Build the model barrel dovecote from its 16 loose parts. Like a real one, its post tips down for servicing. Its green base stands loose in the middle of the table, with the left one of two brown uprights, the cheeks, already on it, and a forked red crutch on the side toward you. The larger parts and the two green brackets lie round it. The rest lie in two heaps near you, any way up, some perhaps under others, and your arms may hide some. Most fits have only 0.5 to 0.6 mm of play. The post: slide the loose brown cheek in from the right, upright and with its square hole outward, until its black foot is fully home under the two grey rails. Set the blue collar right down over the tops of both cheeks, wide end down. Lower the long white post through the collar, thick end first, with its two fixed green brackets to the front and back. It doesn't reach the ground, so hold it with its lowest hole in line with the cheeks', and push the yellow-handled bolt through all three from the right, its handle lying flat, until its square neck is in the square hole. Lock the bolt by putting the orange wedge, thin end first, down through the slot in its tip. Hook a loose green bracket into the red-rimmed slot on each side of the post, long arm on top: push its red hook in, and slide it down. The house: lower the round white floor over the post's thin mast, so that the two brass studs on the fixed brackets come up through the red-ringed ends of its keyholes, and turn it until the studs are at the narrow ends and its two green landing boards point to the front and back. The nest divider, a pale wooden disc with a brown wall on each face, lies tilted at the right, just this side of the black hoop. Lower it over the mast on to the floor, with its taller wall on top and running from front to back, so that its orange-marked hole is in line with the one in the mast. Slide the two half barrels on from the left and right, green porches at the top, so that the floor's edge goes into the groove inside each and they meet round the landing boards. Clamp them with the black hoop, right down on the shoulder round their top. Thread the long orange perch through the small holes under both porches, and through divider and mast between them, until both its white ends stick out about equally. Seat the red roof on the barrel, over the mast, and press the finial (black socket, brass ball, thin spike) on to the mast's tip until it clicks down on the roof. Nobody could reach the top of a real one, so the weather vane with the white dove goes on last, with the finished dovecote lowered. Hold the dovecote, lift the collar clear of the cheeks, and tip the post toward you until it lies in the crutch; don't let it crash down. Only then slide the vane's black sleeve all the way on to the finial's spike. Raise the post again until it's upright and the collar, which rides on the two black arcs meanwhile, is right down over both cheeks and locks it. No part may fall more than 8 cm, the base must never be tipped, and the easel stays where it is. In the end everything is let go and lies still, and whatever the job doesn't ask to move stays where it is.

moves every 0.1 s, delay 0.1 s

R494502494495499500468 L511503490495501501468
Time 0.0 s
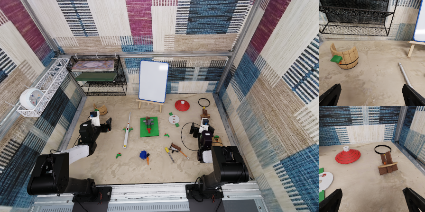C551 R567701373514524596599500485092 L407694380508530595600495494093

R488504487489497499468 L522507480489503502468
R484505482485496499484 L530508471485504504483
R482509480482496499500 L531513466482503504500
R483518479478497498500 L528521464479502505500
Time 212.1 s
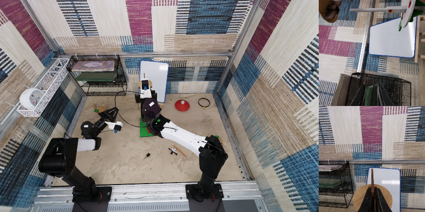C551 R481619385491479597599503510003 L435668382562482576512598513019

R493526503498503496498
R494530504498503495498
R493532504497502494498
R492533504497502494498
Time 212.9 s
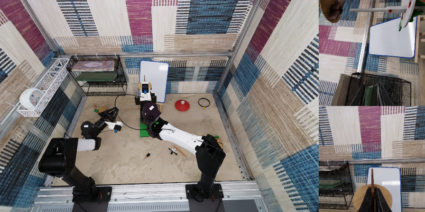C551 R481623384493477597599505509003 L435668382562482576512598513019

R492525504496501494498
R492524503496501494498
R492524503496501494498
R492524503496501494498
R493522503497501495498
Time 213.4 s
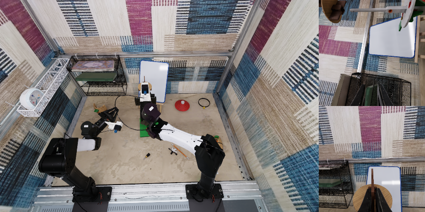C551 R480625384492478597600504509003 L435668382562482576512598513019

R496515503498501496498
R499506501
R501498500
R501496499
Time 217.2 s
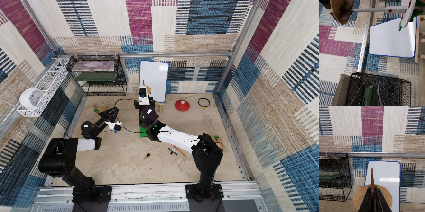C551 R479631384492480598600500508003 L435668382562482576512598513019

R501509503
R500505504
R499503503
R499503504
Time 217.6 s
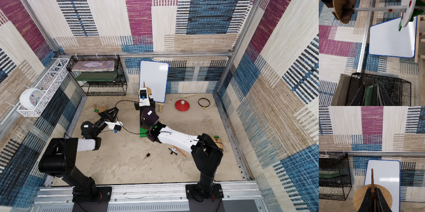C551 R479633384492480598600500508003 L435668382562482576512598513019

R499503504
R499504504
R498504503
R497504502
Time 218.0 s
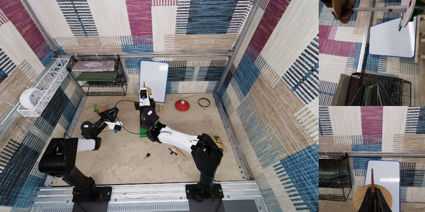C551 R479632384492480598600501508003 L435668382562482576512598513019

R497505502
R497505502
R497504502
R498502501
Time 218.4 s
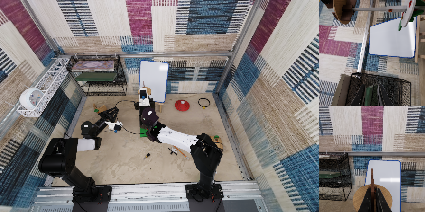C551 R479633384492480598600500508003 L435668382562482576512598513019

hold
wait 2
R501506500
R500514500
R501521500
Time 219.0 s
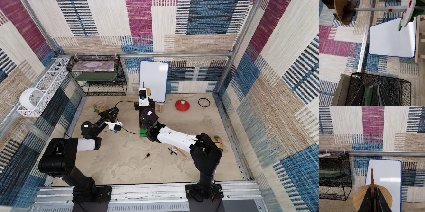C551 R478634384492480598600500509003 L435668382562482576512598513019

R500527500
R500526500
R501523499
R502521499502501502498
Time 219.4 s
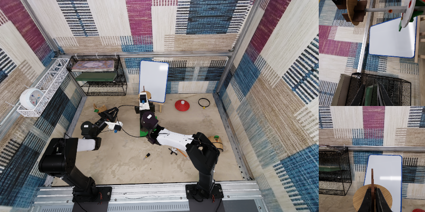C551 R478642384491481598600499509003 L435668382562482576512598513019

R502521499
R502521499
R503521498
R503514498
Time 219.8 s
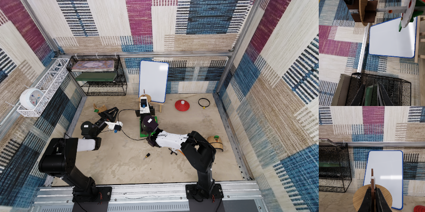C551 R478650384492480598600500508003 L435668382562482576512598513019

R502509498
R502506499
R502507499
R502511499
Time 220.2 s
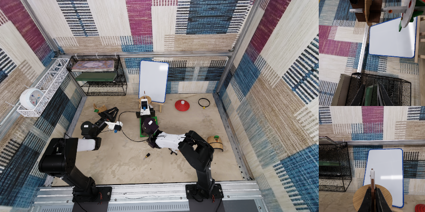C551 R478652384492479597600501508003 L435668382562482576512598513019

R501513499
R501514500
R501512500
R501512499
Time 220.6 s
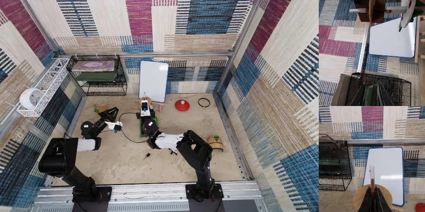C551 R478655384492479597600501508003 L435668382562482576512598513019

R501513499500500498498
R501513499
R501513500
R500509499
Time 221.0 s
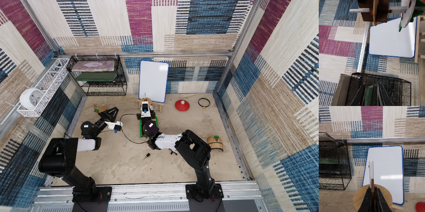C551 R479657384492478597600501508003 L435668382562482576512598513019

R500505499
R500504499
R500504499
R500504499
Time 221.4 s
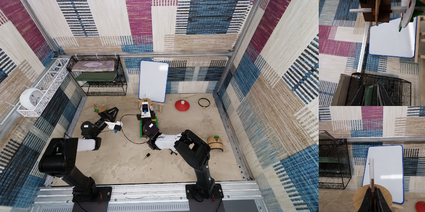C551 R479658384492478597600501508003 L435668382562482576512598513019

R500504499
R500503500
hold
hold
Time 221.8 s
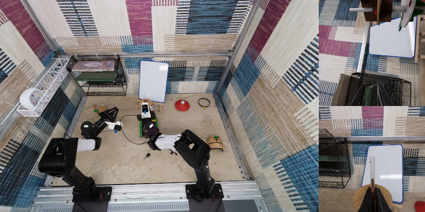C551 R479659384492479597600500508003 L435668382562482576512598513019

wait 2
R500506500
R500512500
R500513500
R500512500
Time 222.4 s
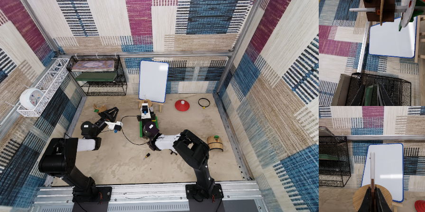C551 R479661384492479597600499508003 L435668382562482576512598513019

R501507500500499501498
R501506500
R501507500
R500506501
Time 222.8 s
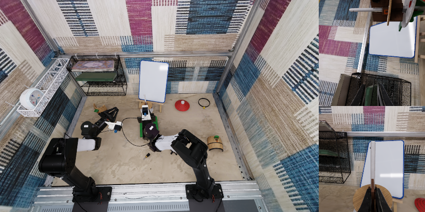C551 R479665384491480597600498509003 L435668382562482576512598513019

R500506501
R501504501
R501504500
R501503500
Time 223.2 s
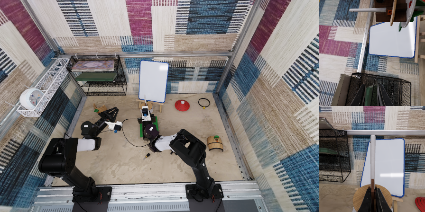C551 R479667384491479597600498509003 L435668382562482576512598513019

R500503500
R500503500
R500503501
R500503501
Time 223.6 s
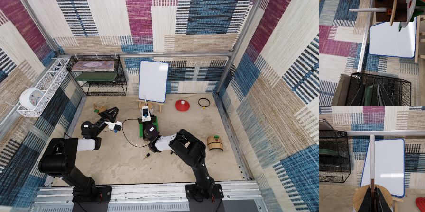C551 R479667384491479597600499509003 L435668382562482576512598513019

R500503501
R500503501
R500503501
R500503501
R500503500
R500503500
R499503500
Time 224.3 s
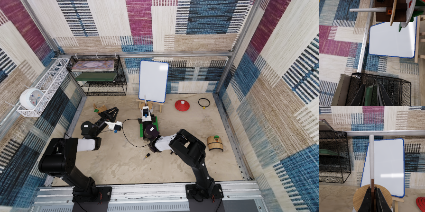C551 R479667384491479597600500509003 L435668382562482576512598513019

R499503500
R500501500 L489506502495498493522
R500499501501501501498 L478512505490497487522
R500499501501501501522 L469518506485496481512
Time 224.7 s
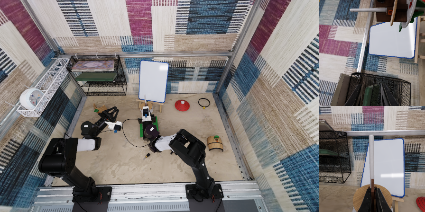C551 R479667384491478597600500509003 L434668382562482576514598512035

R500499501500500501522 L464525507482495478500
R500498499500500500515 L466526505481496477500
R501493496 L467526505482496477500
R502493492 L467526505482496477500
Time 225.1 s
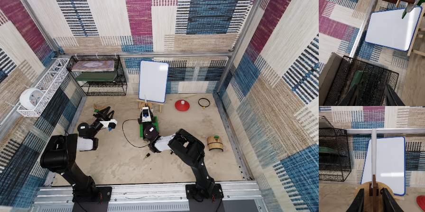C551 R478669384491480597600499509024 L423674385554484583532595498041

R503493489 L467527505482496477500
R505491485502501502500 L467527505482496477500
R504488481503502503500 L467526505482496477500
R510489473500502503500 L467525506483496477500
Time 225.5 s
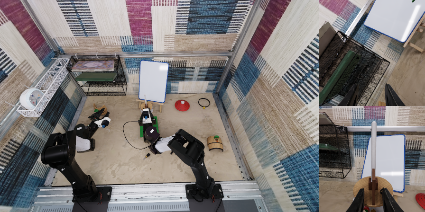C551 R479672382490481598599498510024 L412682387545488588552584484041

R516488468497502503500 L467525507482496477500
R531484473490503503518 L468526507482496477500
R541478483486503504518 L470528507482497478500
R537478492487504505509 L478525505485498482500
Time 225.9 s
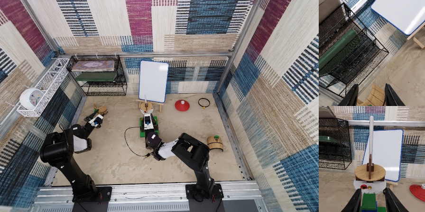C551 R483673373489489599599497511037 L401687389538493592569569477041

R537492495484503503500 L480525505485498483500
R539511496479503499500 L479525504485498482500
R536516495480502497500 L481523504487498484500
R537513494480502499500 L479525505486497483500
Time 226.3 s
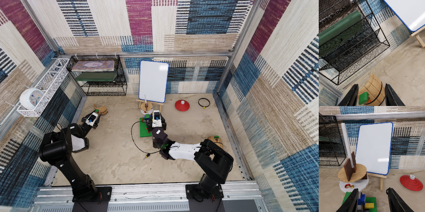C551 R495670372492504600600502508042 L394692391534498594580554472041

R537514492478501499500 L479525505485496482500
R533514492480500499500 L482522504487497484500
R536513491480500499500 L481523504487496484500
R536513490479499500500 L481526505486496482500
